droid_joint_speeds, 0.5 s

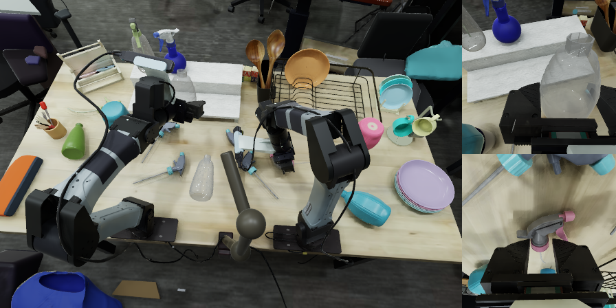R joints 24 103 61 -59 18 -73, 259 -200 24, -3 -34 -94, 99 14 -8, 39. L joints -14 60 44 -14 0 0, 358 154 220, 84 -22 -50, -25 -97 0, 82. Camera -186 -20 849, 49 2 -87, 7 -100 1

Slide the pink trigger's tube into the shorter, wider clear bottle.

[-0.01, 0.00, 0.00, 0.00, 0.00, -0.01, 0.57, 0.00, 0.00, 0.00, 0.00, 0.00, 0.00, 0.54]
